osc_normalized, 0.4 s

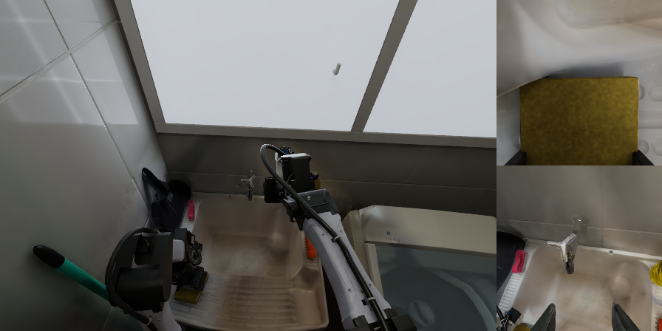R 402 -57 555, 72 27 -63, 21 -96 -18, 42. L 228 203 205, -1 -7 -100, -13 -99 7, 71. Camera -75 -8 1119, 70 4 -71, 6 -100 1

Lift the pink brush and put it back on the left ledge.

[0.000, 0.000, 0.000, 0.000, 0.000, 0.000, 0.07, -0.068, 0.002, 0.020, -0.019, 0.013, 0.069, -0.41]
